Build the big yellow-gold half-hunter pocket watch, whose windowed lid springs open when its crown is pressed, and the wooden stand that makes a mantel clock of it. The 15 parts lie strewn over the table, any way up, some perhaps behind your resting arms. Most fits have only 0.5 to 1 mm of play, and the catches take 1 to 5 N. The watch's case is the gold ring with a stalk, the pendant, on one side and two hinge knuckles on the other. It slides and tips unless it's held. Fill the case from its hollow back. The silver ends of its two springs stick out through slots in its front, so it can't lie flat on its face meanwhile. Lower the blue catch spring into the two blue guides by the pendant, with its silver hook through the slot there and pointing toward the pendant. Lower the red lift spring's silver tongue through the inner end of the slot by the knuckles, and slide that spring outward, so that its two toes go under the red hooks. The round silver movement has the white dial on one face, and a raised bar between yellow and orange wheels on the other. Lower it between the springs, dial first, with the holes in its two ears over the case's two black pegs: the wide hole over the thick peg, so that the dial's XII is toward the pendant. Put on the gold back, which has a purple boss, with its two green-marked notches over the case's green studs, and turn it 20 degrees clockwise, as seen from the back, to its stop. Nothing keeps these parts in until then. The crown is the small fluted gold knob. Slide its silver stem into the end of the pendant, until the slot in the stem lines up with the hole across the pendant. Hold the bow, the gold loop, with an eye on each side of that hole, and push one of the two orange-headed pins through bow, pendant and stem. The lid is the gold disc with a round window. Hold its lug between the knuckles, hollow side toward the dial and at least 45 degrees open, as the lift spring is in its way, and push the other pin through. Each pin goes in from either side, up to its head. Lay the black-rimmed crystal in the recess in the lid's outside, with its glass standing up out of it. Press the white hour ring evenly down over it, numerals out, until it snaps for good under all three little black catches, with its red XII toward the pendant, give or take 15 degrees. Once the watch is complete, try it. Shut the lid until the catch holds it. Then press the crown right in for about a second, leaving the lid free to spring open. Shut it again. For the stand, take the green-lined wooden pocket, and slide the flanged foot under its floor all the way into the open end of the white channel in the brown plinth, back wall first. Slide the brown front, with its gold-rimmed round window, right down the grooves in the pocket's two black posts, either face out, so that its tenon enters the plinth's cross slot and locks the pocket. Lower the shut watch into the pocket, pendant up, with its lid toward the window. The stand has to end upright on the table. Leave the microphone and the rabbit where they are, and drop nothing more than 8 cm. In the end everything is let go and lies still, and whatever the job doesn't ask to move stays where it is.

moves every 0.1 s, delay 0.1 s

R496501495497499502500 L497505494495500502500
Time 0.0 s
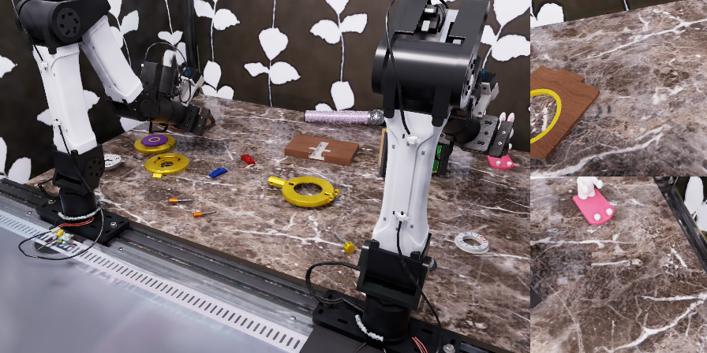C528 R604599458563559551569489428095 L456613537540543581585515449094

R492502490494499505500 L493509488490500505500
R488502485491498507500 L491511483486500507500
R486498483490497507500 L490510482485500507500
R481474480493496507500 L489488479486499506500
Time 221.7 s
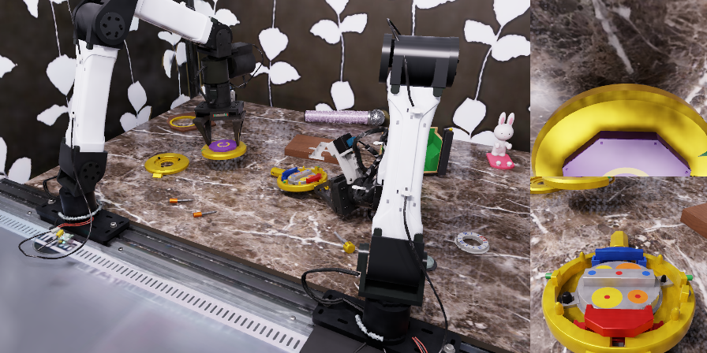C528 R529625466438530573576500565035 L476618504506600494599493484066

L538490475496480498490
L538490475496480498490
L538489477496480497490
L537488477496480497490
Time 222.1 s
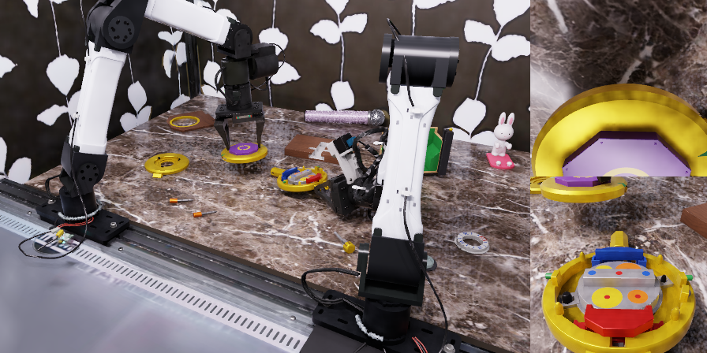C528 R529625466438530573576500565035 L488616496508599492600492500066

L537488476496480497490
L536488476496481498490
L537488475496481498490
L535489477496481498490
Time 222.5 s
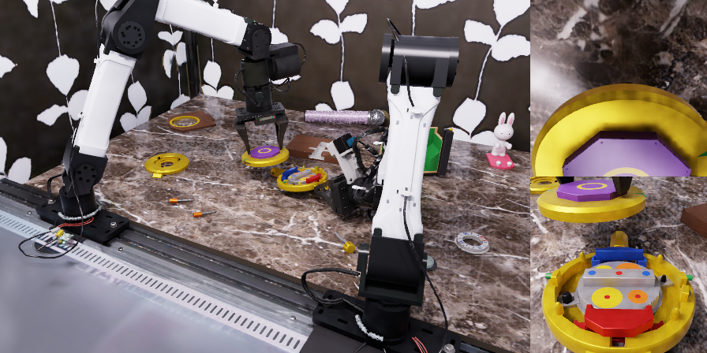C528 R529625466438530573576500565035 L500615488511599491598491515066

L531490479496483498490
L523491484496486499490
L518494487497490499490
L515497490498494498490
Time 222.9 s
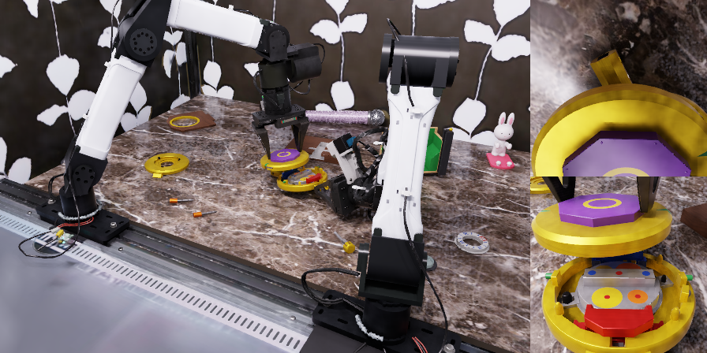C528 R529625466438530573576500565035 L510614482513599490595491528066

L514498491499496498490
L514498492499498497490
L515496494500499496490
L514495495500499496490
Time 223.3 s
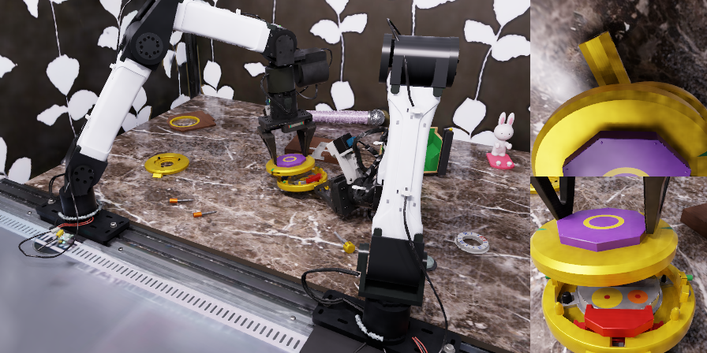C528 R529625466438530573576500565035 L513616479512599489595492531066

L515494495500499496490
L515495495500499496490
L514495495500500496490
L511495497500500496490
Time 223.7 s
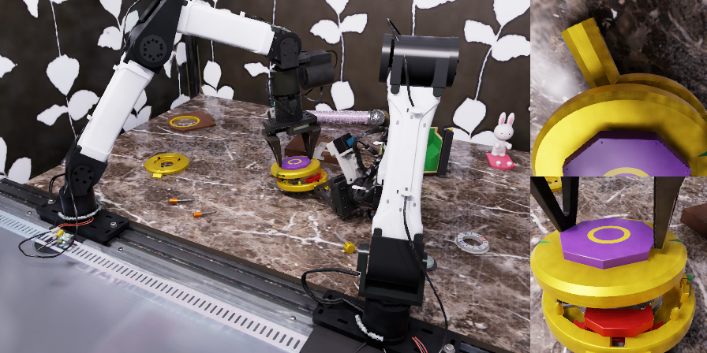C528 R529625466438530573576500565035 L515617478512599489595492531066

L509493498500499496490
L508492499500499496490
L507492500500499496490
L507492499500499496490
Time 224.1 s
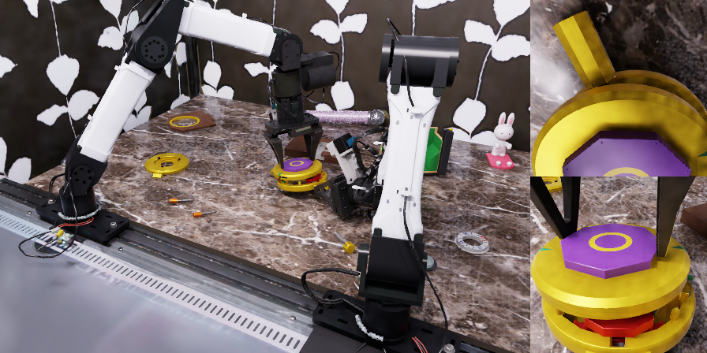C528 R529625466438530573576500565035 L516617477513599489595491531066

L506492499500500496490
L506492499500500497490
L504493499
L503493499
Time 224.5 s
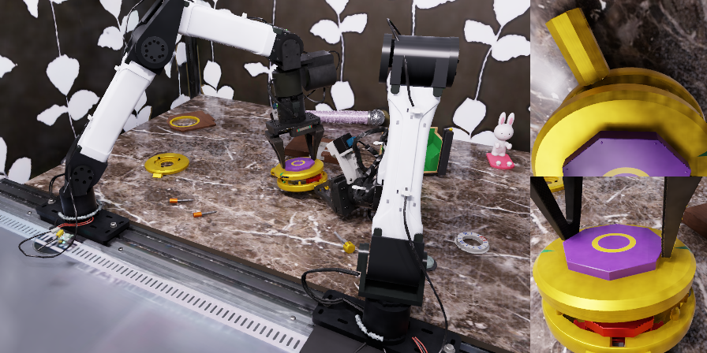C528 R529625466438530573576500565035 L517616477514598489594490532066

L500496500
L499497500
L499497500
L499497500
L499497500
L499497500
L499497500
L499497500
L499497500
L499497500
L500497500
L500498501
